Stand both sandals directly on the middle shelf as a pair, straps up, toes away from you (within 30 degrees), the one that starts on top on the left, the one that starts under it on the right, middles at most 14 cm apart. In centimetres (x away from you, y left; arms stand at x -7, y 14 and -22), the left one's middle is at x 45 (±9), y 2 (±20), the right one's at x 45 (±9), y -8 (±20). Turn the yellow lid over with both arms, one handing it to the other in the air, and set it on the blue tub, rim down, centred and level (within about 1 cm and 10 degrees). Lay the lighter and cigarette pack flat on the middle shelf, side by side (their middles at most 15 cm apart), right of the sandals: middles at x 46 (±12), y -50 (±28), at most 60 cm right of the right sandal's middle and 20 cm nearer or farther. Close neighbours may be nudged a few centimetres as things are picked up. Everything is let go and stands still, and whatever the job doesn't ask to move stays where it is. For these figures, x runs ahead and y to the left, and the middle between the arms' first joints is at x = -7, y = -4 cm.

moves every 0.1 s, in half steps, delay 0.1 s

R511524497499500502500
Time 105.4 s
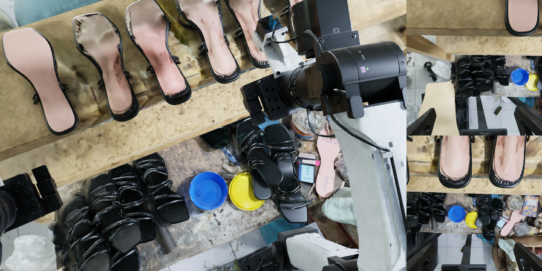C567 R530631322480589541591501542095 L427633277483591538591500541095

R524550497499498504500
R531570495500496506500
R529566503508492509500
R520560508512490510500
R516560515515488511500
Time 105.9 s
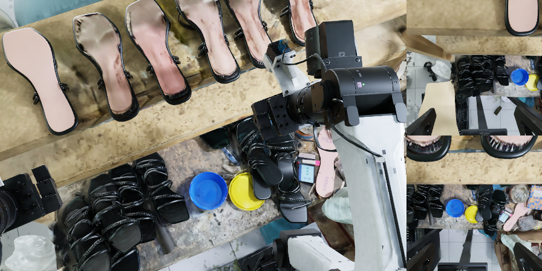C567 R537646319479591535592505540095 L427633277483591538591500541095

R515562519515488513500
R512560521515486511500
R512558523515486511500
R511560524517486512500
R511560524517488512500
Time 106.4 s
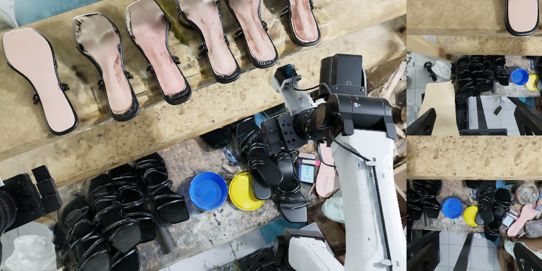C567 R542663319473590535590511542095 L427633277483591538591500541095

R511562524517488512500
R511562526518488510500
R513564525518488510500
R513568525515488511500
R513568525515488511500
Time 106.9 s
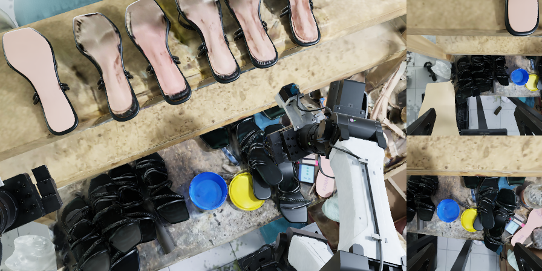C567 R546680320467587536588515545095 L427633277483591538591500541095

R511562524516488509500
R512564523517490507500
R512566521519490508500
R513564519517492507500
R511566518517492507500
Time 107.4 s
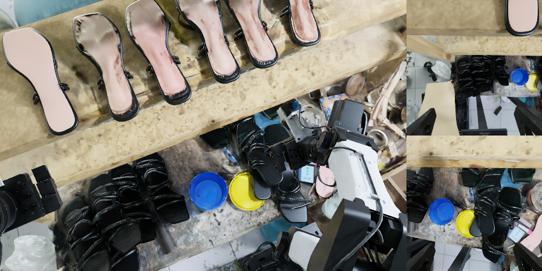C567 R550696320462585537586518547095 L427633277483591538591500541095

R513566519519492508500
R514568517519492508500
R512570514517492505500
R510570516520492504500
R507558517518492503500
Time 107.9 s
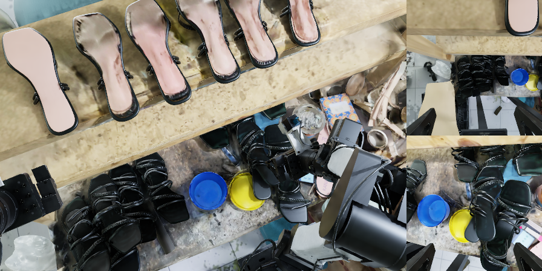C567 R553713319458582538585520549095 L427633277483591538591500541095

R508556515518494503500
R507550517518494503500
R504548514516496503500
R501542511513496504500
R500520513512496502500
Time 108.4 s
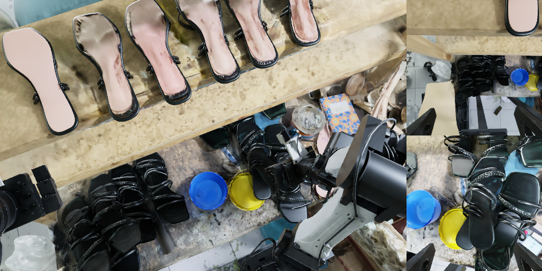C567 R554726319457581540584519551095 L427633277483591538591500541095

R501516511511496504500
R498514508510496503500
R495520503505498506500
R493518502505498506500
R493514502505498506500
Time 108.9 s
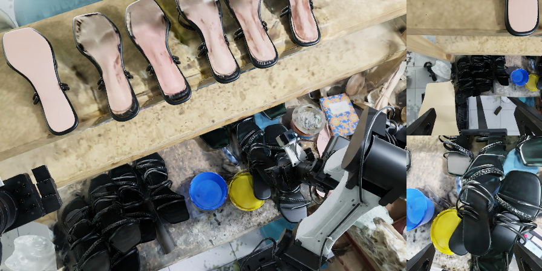C567 R555730320458580542584517552095 L427633277483591538591500541095

R493514502505498506500
R494514500505498506500
R494512500504498508500
R494506500504498508500
R493500502504498508500
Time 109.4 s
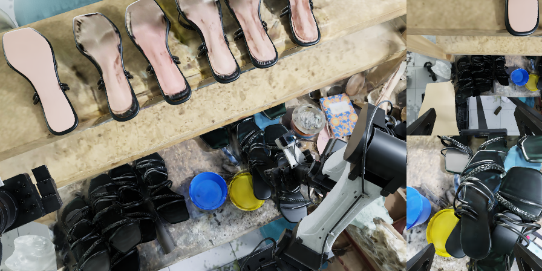C567 R555733320458580543584517552095 L427633277483591538591500541095

R492498504505498506500
R493498502503498505500
R492498500502498507500
R490498499500498506500
R490498499500498506500
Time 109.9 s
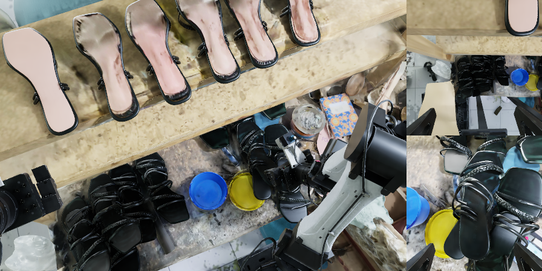C567 R555733320458579544584516552095 L427633277483591538591500541095

R490498499500498506500
R490498497500498506500
R492498498500498506500
R492498498500498506500
R490498497500498506500
R490498497500498506500
R485522493498498508500
R480544490498496508500
R479570487498496508500
R482576490500496506500
R490570505505496504500
R496562513510496501500
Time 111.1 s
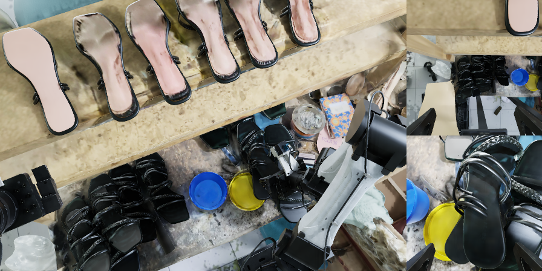C567 R553747316454580538583523551095 L427633277483591538591500541095

R497546516511496499500
R495536511508496500500
R493520510508496500500
R492514506506496502500
R491508501503498503460
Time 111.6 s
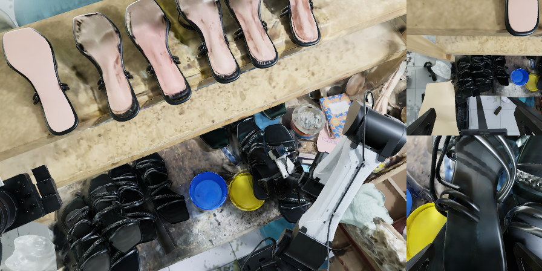C567 R554754318456579542583519552095 L427633277483591538591500541095

R490506499501498503460
R485504493499498504460
R486502491498496506460
R486502491498496506460
R486502491498498506460
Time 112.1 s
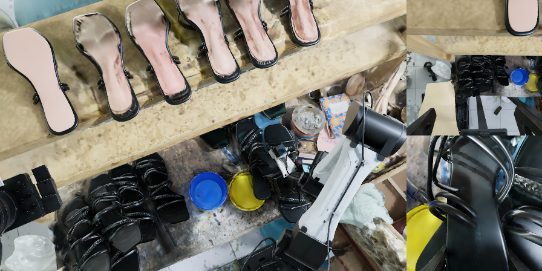C567 R554754320456579543583517553059 L427633277483591538591500541095

R486502491498498506490
R488490492
R487476494
R489456495
R491436495501498504490
R493430502
R494434500
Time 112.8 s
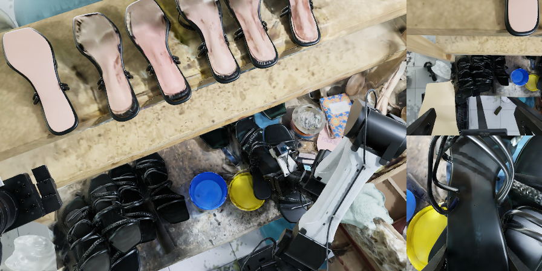C567 R554747320456579543583517553059 L427633277483591538591500541095

R489458495
R488478492498498506490
R488492492496498505490
R489494495
R490492497
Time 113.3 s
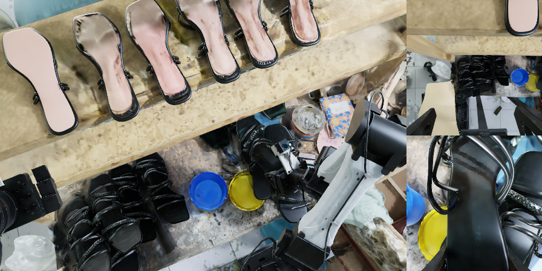C567 R554743318456579542583519553059 L427633277483591538591500541095

R494492500
R493492502
R493492502
R493492502
R493492502
R493492502
R493492502
R493492502
R495492503
R495492503
R495494503
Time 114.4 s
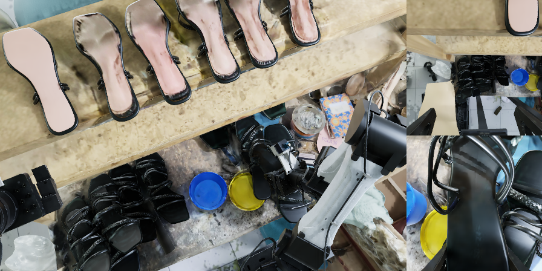C567 R553742318456579542583519553059 L427633277483591538591500541095

R496496501
R496496501
R497496501
R497496501
R497496501
R497496503
R497496503
R497496503
R497496503
R518490489508498500490
R539484474513498500490
R557474459519500500490
R562468450523500499490
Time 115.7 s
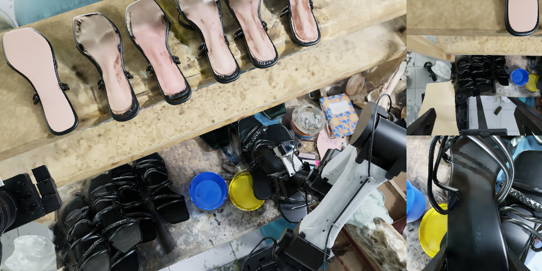C567 R559741316458578546584516551059 L427633277483591538591500541095

R548466448523494499490
R536446451531494501490
R528424450537494503490
R511398470540494506490
R492382491540494506490
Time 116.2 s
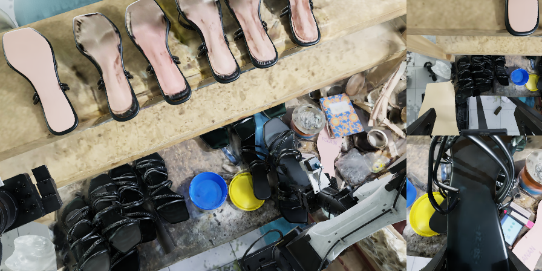C567 R573730307464570561588502548059 L427633277483591538591500541095

R454380519530488511490
R425382533519488519490
R410410539505486518490
R408434539493490517490
R432466525486498517490
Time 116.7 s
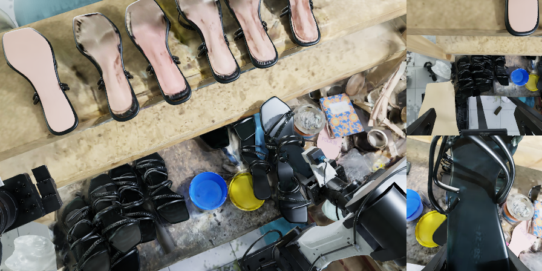C567 R563708315458562567580490559059 L427633277483591538591500541095

R439480521483504514490
R441488522481506509490
R437486527482504503490
R439484534487506500490
R444486537490510499490
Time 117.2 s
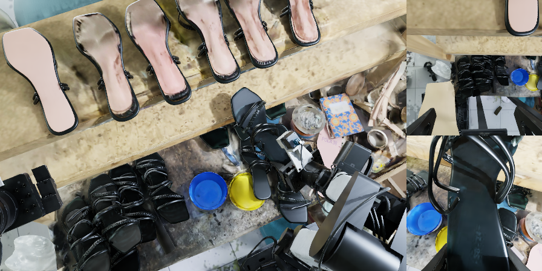C567 R547703319452565558575497566059 L427633277483591538591500541095

R447488536490512499490
R449482543496516499490
R452474552501518496490
R452466560506518495490
R473470554508518496490
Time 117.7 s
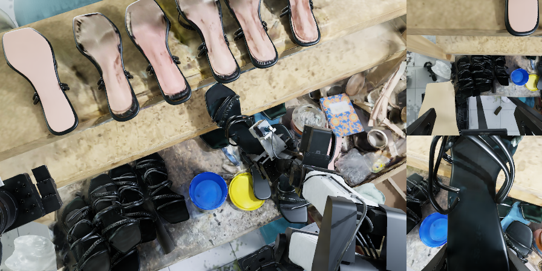C567 R531702322451569552573501568059 L427633277483591538591500541095

R470470558509520499490
R457472558511520499490
R440472557511516499490
R436472558512518502490
R437470562514522502490
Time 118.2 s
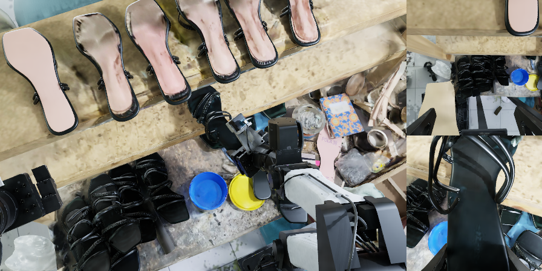C567 R518701324452572551574502567058 L427633277483591538591500541095

R436468564516524503490
R432468565518524503490
R429468566520526504490
R427468565520526504490
R425470565520526504490
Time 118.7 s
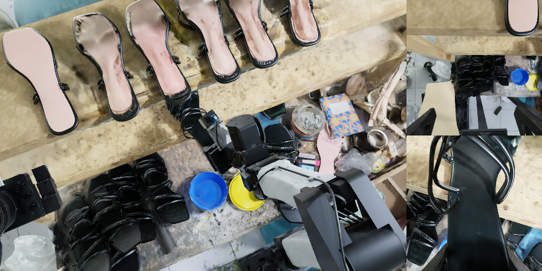C567 R502702327455573552576501565058 L427633277483591538591500541095

R422470568522526505490
R420472567522526505490
R446472561522524505490
R451482564516522501490
R448494568513522498490
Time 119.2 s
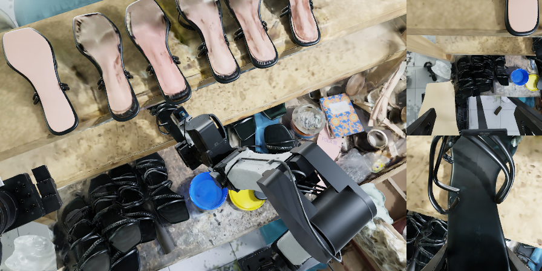C567 R488703330459572556579498561058 L427633277483591538591500541095

R448506566507518498490
R460516555501512498490
R487518542499512497490
R498518535499512497490
R507522525499510496490
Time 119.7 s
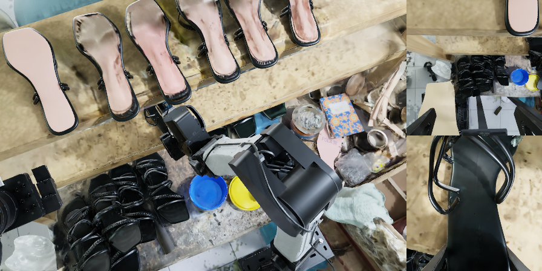C567 R479705337461574555580498559058 L427633277483591538591500541095

R509524519497510495490
R512522516498508493516
R512522514500508494516
R515524511500508494515
R515524511500508494500
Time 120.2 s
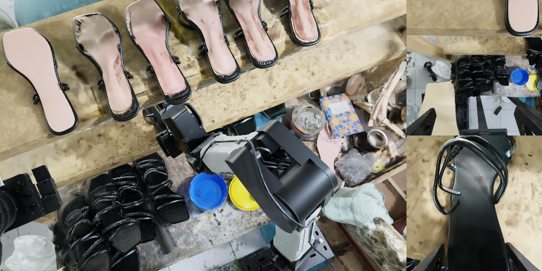C567 R478705338461573555581499559073 L427633277483591538591500541095

R517524512499508491500
R517524512499508491500
R517522512499508491500
R522510503500506492500
R527496494502506492500
R533486489505506491506
R538476487505506491506
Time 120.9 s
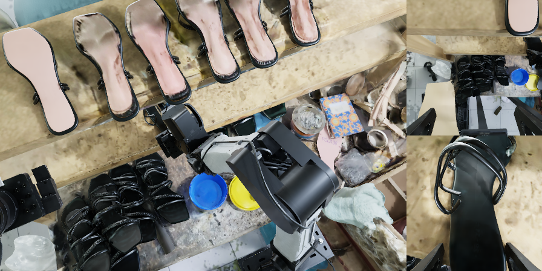C567 R480705336461574555581499559076 L427633277483591538591500541095

R530468492508508494500
R524466497508506494500
R520480502508506494500
R517492507506506494500
R514500509506508494500
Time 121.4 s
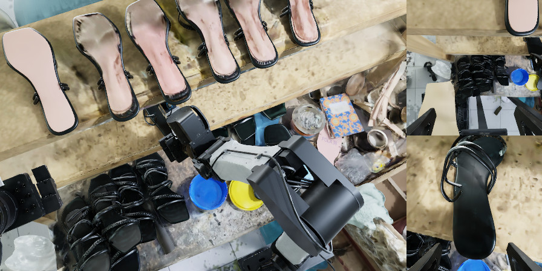C567 R483700333462574555581498559078 L427633277483591538591500541095

R514500510506508494500
R511498512508508494500
R510496514508506496500
R510496514508506496500
R510496514508506496500
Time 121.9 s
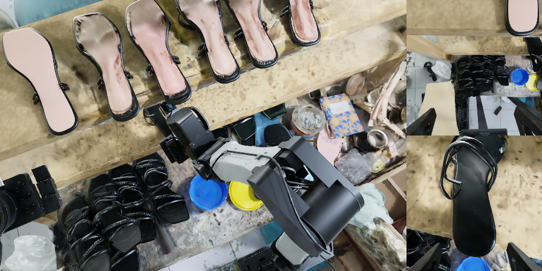C567 R483701332463575555581497559078 L427633277483591538591500541095

R510496514508506496500
R510496514508508496500
R510496516508506496500
R510494516508506496500
R510494516508506496500
R523494494508506496500
R533494475508506496500
R549496457508508496500
R556496455509510499500
R552498466509514499500
R560508483506518500500
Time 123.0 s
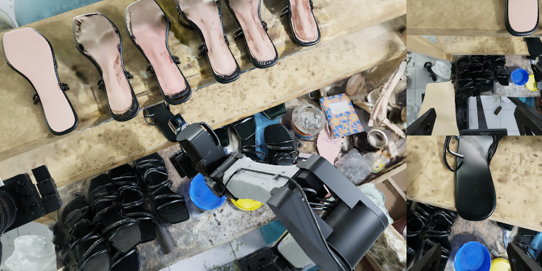C567 R492702321464576553580496559078 L427633277483591538591500541095

R566516497504522499500
R558514508504520499500
R564520518504522501500
R565522526503524503500
R561524527503522503500
